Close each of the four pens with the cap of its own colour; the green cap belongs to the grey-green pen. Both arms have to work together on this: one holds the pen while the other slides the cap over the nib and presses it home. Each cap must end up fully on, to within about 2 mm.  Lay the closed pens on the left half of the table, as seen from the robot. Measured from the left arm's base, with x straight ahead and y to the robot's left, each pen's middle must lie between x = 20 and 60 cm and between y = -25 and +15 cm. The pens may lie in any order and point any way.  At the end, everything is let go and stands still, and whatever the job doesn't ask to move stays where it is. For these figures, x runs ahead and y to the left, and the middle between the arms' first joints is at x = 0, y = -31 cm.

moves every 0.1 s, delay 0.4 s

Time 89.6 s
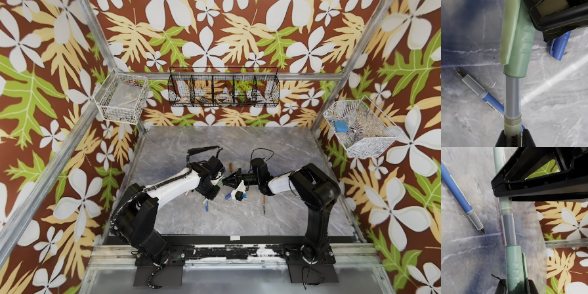C551 R503702356404528505475409533011 L490705341513598514581498441011

R497502496 L504499501
R497503496 L502499503500499497490
R497503497 L503500502
R497503496 L504500502
R497502497 L504499502
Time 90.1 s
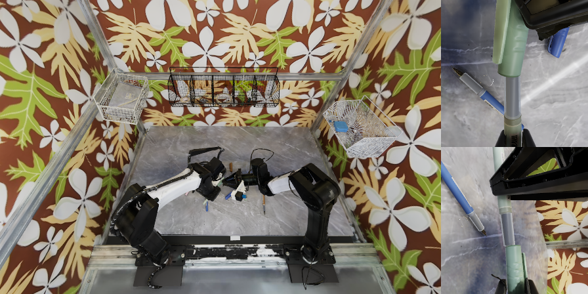C551 R503702355404528504475409534011 L490705340512598513580499440011

R497503497 L504499502
R497502497 L504499502
R497502497 L504500503
R498502498 L505499503
R498501499 L505499504
L505498504
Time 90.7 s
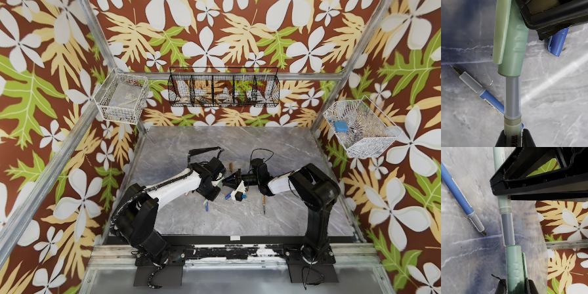C551 R503702355404528504475409534011 L490705340512598513580498440011

L506498504
L505498504
L506498504
L505498504
R504499504500500500490 L505498505
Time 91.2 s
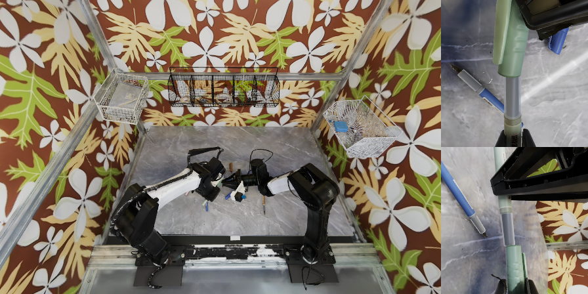C551 R502702355404528504475409533011 L490706339512599512581497441011

R508499509500502500490 L504498505
R510498512500503500490 L504498505
R512498513499504500490 L502498504501499499490
R513500514499505499490 L500499502
R514501515499505499490 L497499500
R513501514499505498490 L496500499
R513501515499506498490 L494500497498499503490
R514502515498506498490 L492501495497499504490
R515502516498507498490 L491501494497499504490
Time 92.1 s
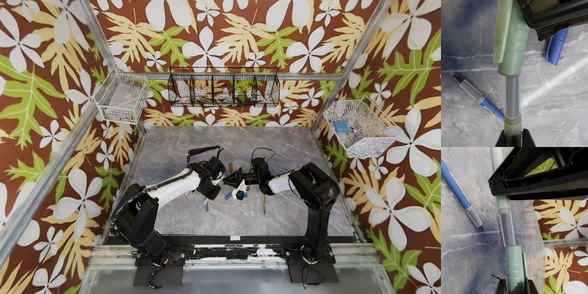C551 R504701357404527505476409533011 L492705342516598515581496441011

R513503514498506498490 L491502493497499504490
R512502514498506498490 L492502493497499504490
R510503512499506498490 L492501493497500504490
R509503511499505498490 L493501493497500504490
R509503511499505498490 L494501494497500503490
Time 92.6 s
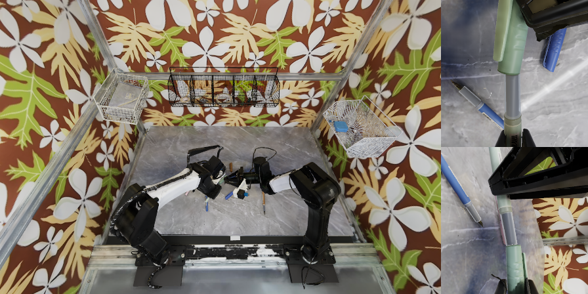C551 R505701358404526505477408533011 L493705343518597516580496441011

R509503511499506498490 L494501495498500503490
R509503512499506498490 L495501496498500503490
R509503512499506498490 L497501497
R510503513499506498490 L498500498
R509503512499506498490
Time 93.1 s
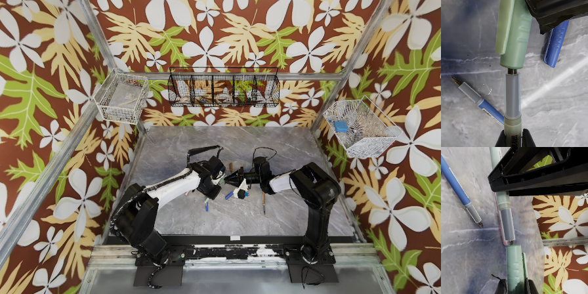C551 R505701358404526505477408533011 L492705341516598515581496441011

R509503511499506498490
R507503509499505498490
R504502506499504498490
R502501503499502498490
R501500502
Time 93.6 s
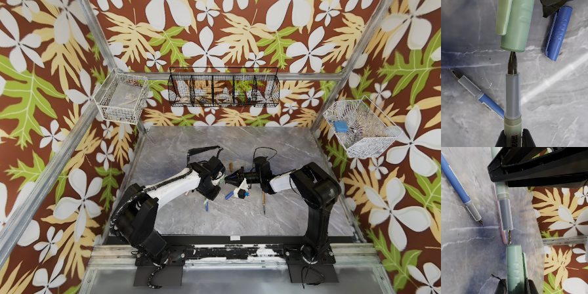C551 R506701359404526506477409533011 L491705341514598513581496441011

R500498501
R500496502
R499495502
R499494501
R499494501
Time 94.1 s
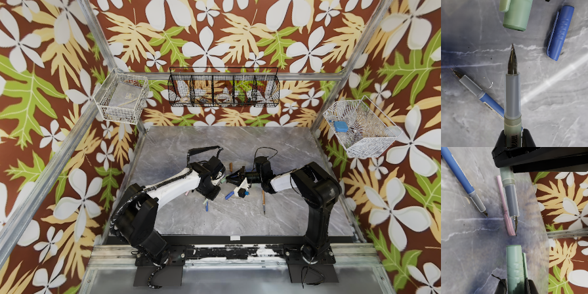C551 R508703360405529509476410536011 L491705341514598513581496441011

R499495501
R499496500
R500498500
hold
hold
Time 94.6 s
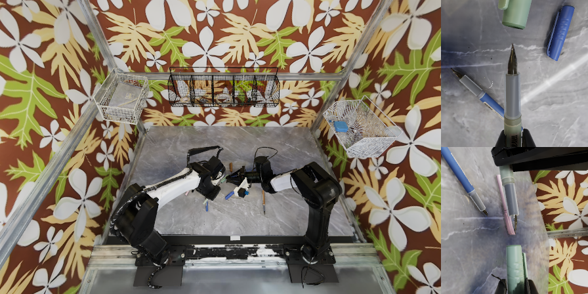C551 R508703361405529509476410536011 L491705341514598513581496441011

hold
R500500498
R500500498
R500500497
R500500496
R500501496
R500502495
R500503495
R500503495
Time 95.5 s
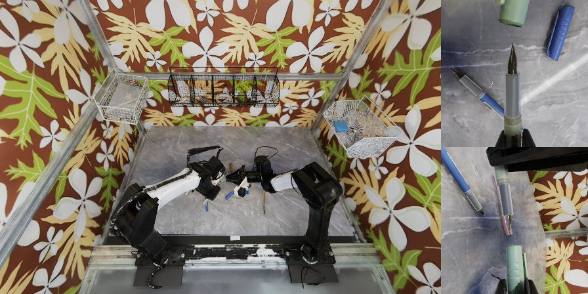C551 R508701361405529509476409535011 L491705341514598513581496441011

R500504495
R500504495
R500504496
R500502498
hold
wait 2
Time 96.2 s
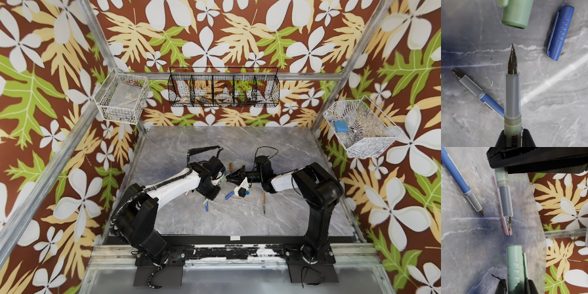C551 R508702360405529509476409535011 L491705341514598513581496441011

R498501498
R496502497
R494502495500499500490
R493501494
R493501494500498500490
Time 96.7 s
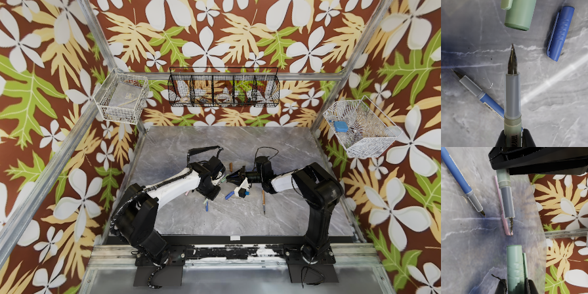C551 R508702360405529509476409535011 L491705341514598513581496441011

R493502493
R494502495499498499490 L499500501
R496502496 L499500502500499500490
R497503497 L497500503500498500490
R497503497 L496500504
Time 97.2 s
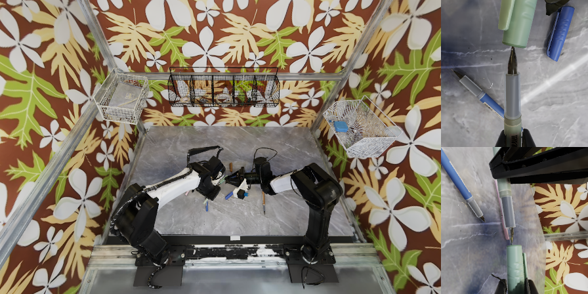C551 R506702358404528508476409534011 L491705341514598513581496441011

R497503497499498499490 L494500505500497499490
R497503497 L493500506500497499490
R497503496 L494500505
R496503495 L494500505
R495504493499497500490 L494500505
R494504492499496500490 L495500504
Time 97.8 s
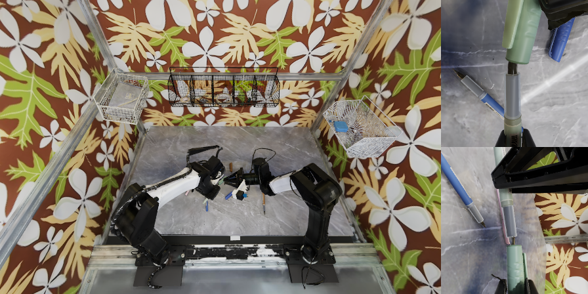C551 R505702357404528507475409533011 L490705341515598513581495442011

R493504490498496500490 L497500502
R493504489498495500490 L499500500501500501490
R493504489498495500490 L502500499501501501490
R494504489498495500490 L504500497501502501490
R495503490498495500490 L506500496501503501490
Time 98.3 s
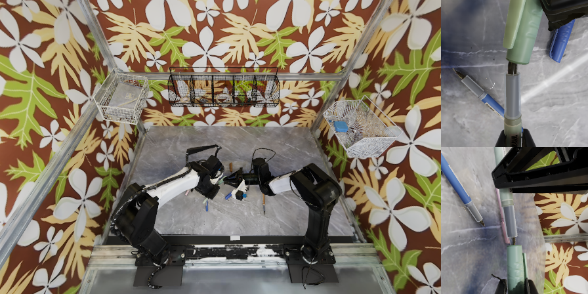C551 R504702357405529509475409532011 L490705342515598512582495443011

R495503490498495500490 L506500495501503501490
R496503491498495500490 L508500494501504500490
R497503492498496500490 L508500493500504500490
R497502493498496500490 L509500492500504499490
R497502493498496500490 L510500492500504499490
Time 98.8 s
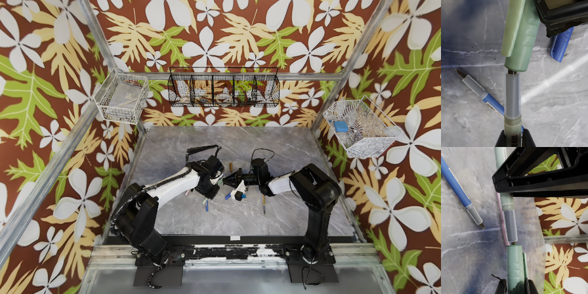C551 R503702356405529508475409532011 L490705341514598513582496442011

R497502494499497500490 L508500494500503498490
R497502495 L507499497
R497502496 L505499500500501497490
R497502496 L504499501500500497490
R497502497 L505499501
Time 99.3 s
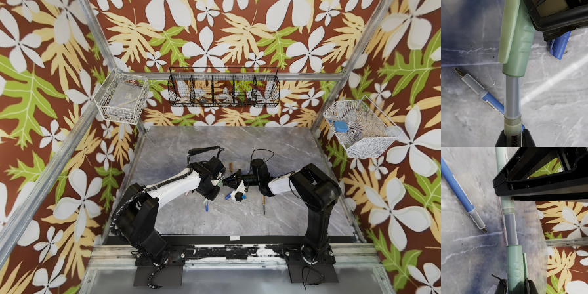C551 R503702355405529506474409533011 L490705340512598513581498441011

R497502497 L505499501
R498502497 L506499501501501497490
R498501498 L506499502501501497490
R499501498 L507499502501501497490
L508499503501501496490
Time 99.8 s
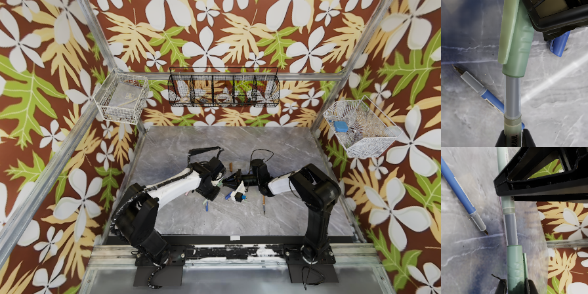C551 R503702355405529505474409533011 L490705340511599512581498441011

L507498503502501496490
L507498503502501497490
L507499503502501497490
L507499503502501497490
L507499503502501497490
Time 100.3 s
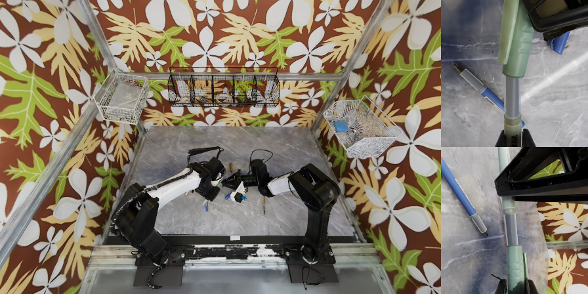C551 R502703354404529505474409533011 L489705340511599512581498441011

L506499503502500497490
L506498503502500497490
L506498504502500497490
L505497504502500497490
L505497504502500497490
R501499501 L507497502501501497490
R502499502 L508497500501502498490
R502499503 L509497499501503498490
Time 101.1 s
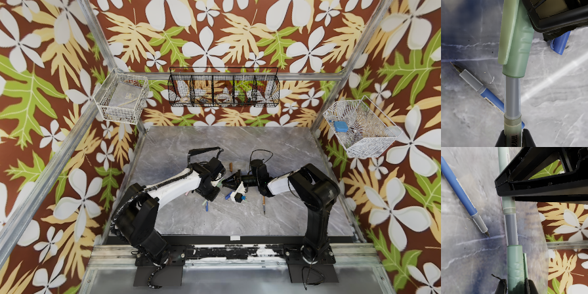C551 R503703354404529505474409533011 L490706340511599512581498441011

R502499503499500500490 L510497497501503498490
R502499503 L510497496501503498490
R501499503 L510498495501504499490
R501499503 L509498496501504499490
R500499503 L508498496500504499490
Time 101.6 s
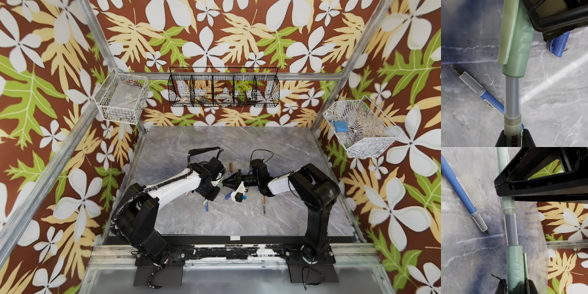C551 R503703355404529505474409533011 L490706340512598513581498441011

R499499502 L507497497500503498490
R498500501 L507498498500503498490
R497500500 L505497499
R496500498501500500490 L503497501500502498490
R496500498 L502498502500501498490
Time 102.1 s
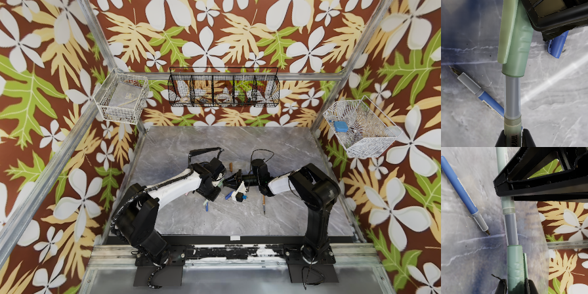C551 R504703355404529504474409533011 L491706340512598513581498441011

R496500498 L500498503
R496500498 L501498503
R496500498 L502498502
R496500498 L502498502
R497500498 L502498502
R498500497 L502497502
R498500497 L503497501
R498500497 L503497501
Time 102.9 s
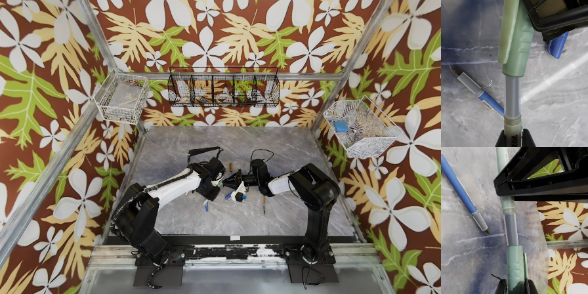C551 R503703355404529505474409533011 L490706340513598513581497442011

R499500497 L503497501
R499500497 L503497502
R499500498 L503497502
R499500498 L503497502
R499499498 L503497502
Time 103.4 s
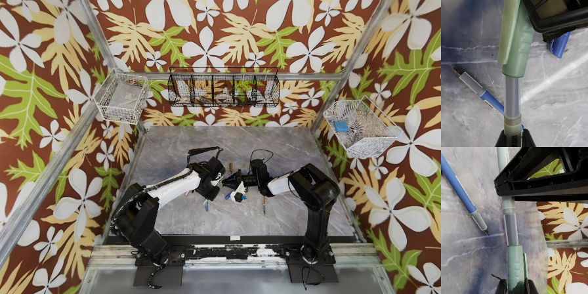C551 R503703355404529505474409532011 L490706340513598512581497442011

R499499498 L503497502
R499499498 L503497502
R499499498 L503497501
R503499503499500500490 L503497502501500499490
R508498508499502500490 L503497502
R510497511499503500490 L502497503
R513497514499504500490 L501497503
R515497516499505500490 L500498503501499499490
R518498520499507500490 L493499498499498502490
R517498520499507499490 L492500497498498503490
R517499521499507499490 L491500495497498504490
R518500522499508499490 L490501493497498505490
R519501523499509498490 L489501493496498505490
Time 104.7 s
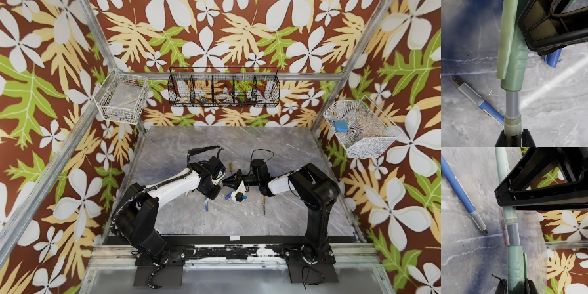C551 R504702355404528505475409532011 L492705342517597515580495441011

R518501521499509498490 L488502491496498506490
R516502521499509498490 L488502490496499506490
R515502519499508498490 L488502490496499506490
R513502518499508498490 L488502490496499506490
R514502518499508498490 L488502490496499506490
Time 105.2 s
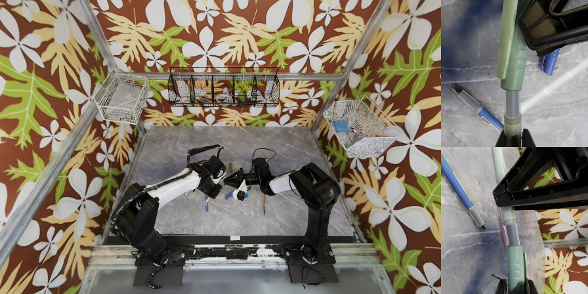C551 R505702356404527504476408532011 L494705343519597517580494440011

R514502518499508498490 L488502490496499506490
R514502518499508498490 L488502491496499506490
R514502518499508498490 L488502491496499506490
R514502519499508498490 L488503491496499506490
R512502517499508497490 L489503491496499505490
R512503517499508497490 L489504492497499505490
R511504516499508497490 L489504492497499505490
R510504515499508497490 L490504492497499505490
R509504514500508497490 L490504492497499505490
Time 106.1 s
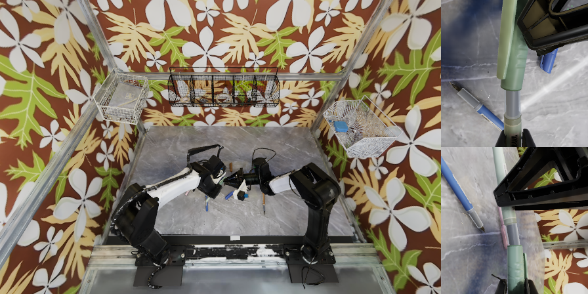C551 R505701356404526503476408532011 L494704343519597516580494440011

R508504513500507497490 L489504492496499505490
L499502499
R491495491502496502490 L506501503501500497490
R490493490502495503490 L508500505502500496490
R493493492502496503490 L508500505502500496490
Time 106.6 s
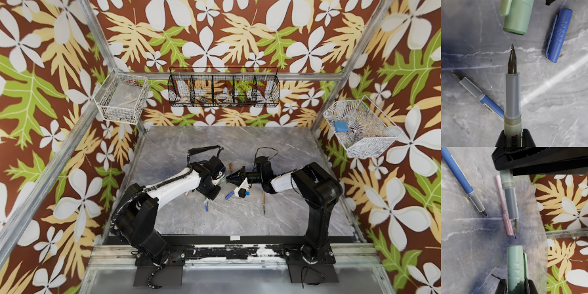C551 R510703363406530514476410537011 L490705340512599512581498441011

R496493496502497503490 L507500504502500496490
R498494497502497502490 L505501502
R499495497501497502490 L503501501
R499497497 L501502499
R499497498
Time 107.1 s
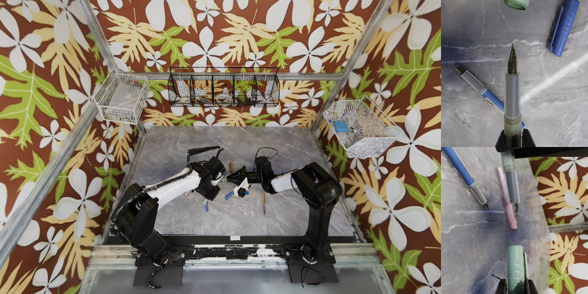C551 R509703362406531513476410536011 L490705341513598513581498442011

L499501498
hold
hold
hold
hold
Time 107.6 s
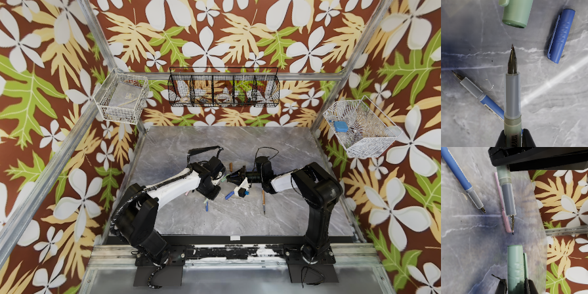C551 R508702361405529510477409535011 L491705341514598514581497441011

hold
R499500501
R499501501
R498501501
R497502501
R496502501
R495503502
R496503503
R498503504
R498503505
R498503505
R499504504
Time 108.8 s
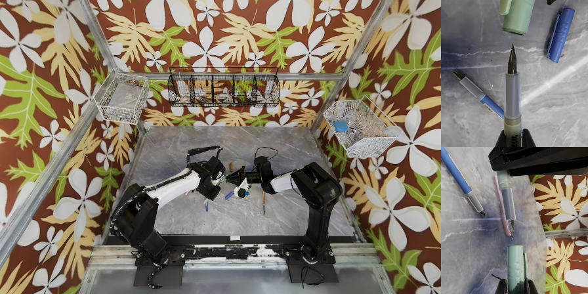C551 R507702360405528509476409535011 L491705341514598514581496442011

R500506503
R500507501
R500505501
hold
hold
hold
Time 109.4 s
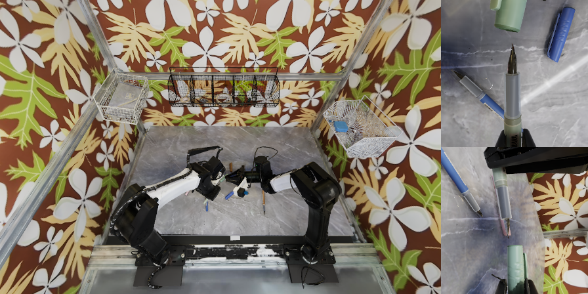C551 R507702361405528510477409535011 L491705341514598514581496442011

R501500499
hold
R501499498
R502499497
R502499496
R503499496
R503499495
R503499495
R503499495
R503499495
R503499495
R502498497
R501496499
R501495499
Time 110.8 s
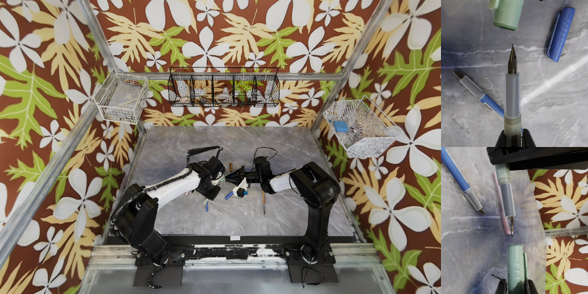C551 R507703361405529510477409535011 L491705341514598514581496442011

R501496499
hold
hold
hold
hold
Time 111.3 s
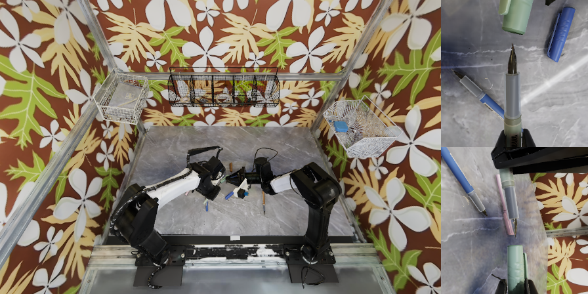C551 R507703360405529510477409535011 L491705341514598514581496442011

R498501498500498500490
R496502497
R496502495
R494502494500497500490
R493502493500497500490
R493502492500496500490
R494502493500497500490 L500500501
R495502495 L499500502
R496502495 L497500503500499500490
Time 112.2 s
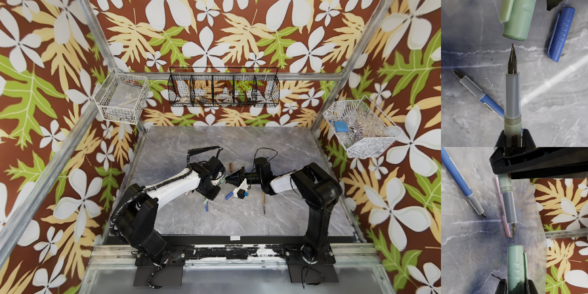C551 R506702359405529509476409535011 L491705341514598514581496442011

R496502496 L496500504500498500490
R497503496500498500490 L495500504
R496503496 L495500505500498501490
R496503495 L495500505
R495503494500497500490 L495500505
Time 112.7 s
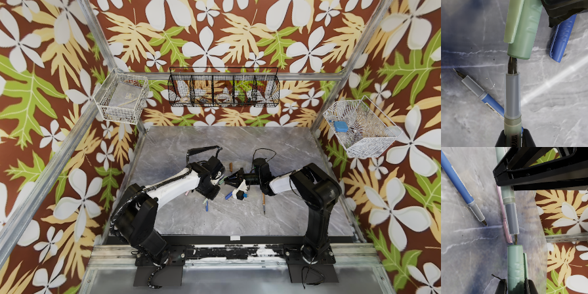C551 R505702357404529508476409534011 L490705341515598513582496442011

R494503492500496500490 L496500505
R494503491500496500490 L497500505
R493503490500495500490 L499500504
R493504490500495500490 L501500503502500501490
R494503490500495500490 L503499502
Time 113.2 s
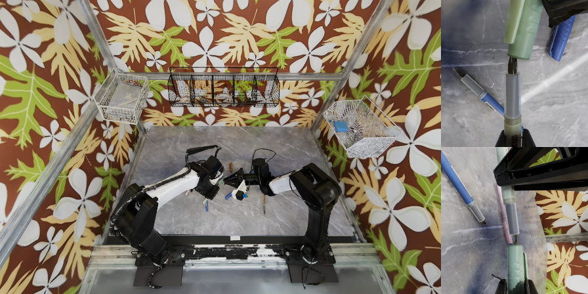C551 R505702357405529508475409534011 L490705341515598512582495443011

R494503491500495500490 L506499501502502500490
R495503491499495500490 L508499499502502500490
R495502491499495500490 L509499499502503500490
R496502492499496500490 L510499498502503500490
R497502494499496500490 L510499497502503500490
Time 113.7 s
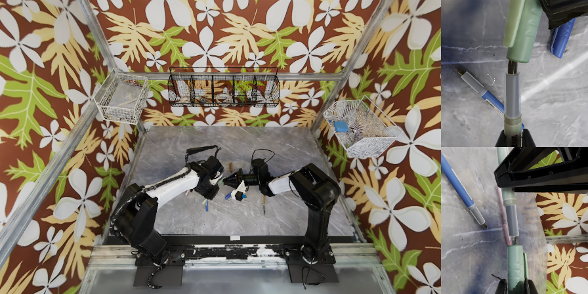C551 R504702356405529508475409533011 L489705341514598512582495443011

R498502496 L510499498502503500490
R498501497 L510499498502503499490
R498501498 L509499501
R497502498 L507499503502501498490
R497502499 L505499505502500498490
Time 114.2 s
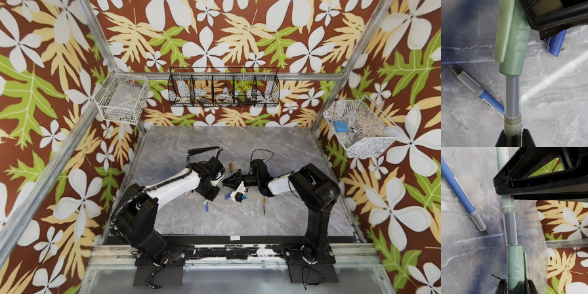C551 R503702355404529505474409533011 L490705339513598512580496441011

R497502499 L504499506502499498490
R497502499 L505499505502499498490
R497502499 L505499505
R497502499 L505499505
R498502499 L506499505502500498490
R499501499 L507498505502500497490
L507498506502500497490
L507498506502500497490
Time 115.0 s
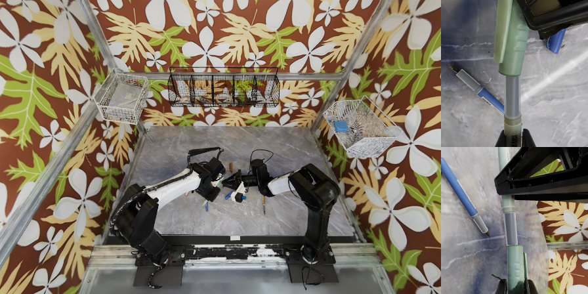C551 R503703354404529504474409533011 L490705339512599511580497441011

L507498506502500497490
L507498506502500497490
L506498506502500498490
L506498506503500498490
L506498506503501498490
L506498506503501498490
R504500504500502500490 L506498506502500498490
R508500509500503500490 L505498506502500498490
R511499511500504500490 L504498506
R511499512500504500490 L501498504
R512499512500504500490 L498498501
